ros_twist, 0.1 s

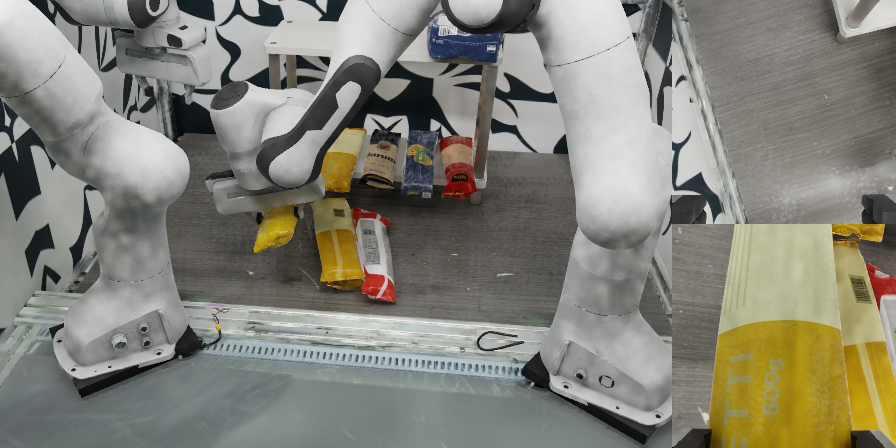R 216 173 130, 26 -19 -95, 6 -98 21, 64. L 384 419 292, 1 0 -100, -30 -96 -1, 77. Camera -879 -59 826, 84 9 -54, 11 -99 0

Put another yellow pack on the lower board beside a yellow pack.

right_twist: {linear: {x: 0.271, y: 0.008, z: -0.006}, angular: {x: 0.12, y: -0.05, z: -0.48}}
right_gripper: {position: 0.023}
left_twist: {linear: {x: 0.000, y: 0.000, z: 0.000}, angular: {x: 0.00, y: 0.00, z: 0.00}}
left_gripper: {position: 0.078}
